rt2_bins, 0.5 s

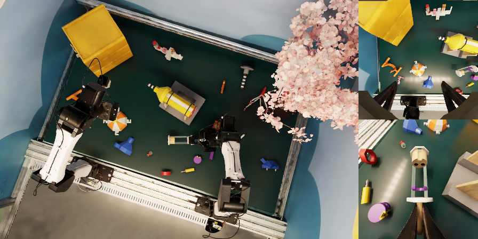R 276 -116 60, -16 68 -72, 95 31 7, 10. L 286 264 298, 40 0 -92, 0 -100 0, 91. Camera 173 -67 1404, 12 4 -99, 30 -95 0

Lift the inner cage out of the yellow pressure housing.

0 128 128 117 128 129 128 255 128 128 128 128 128 128 0
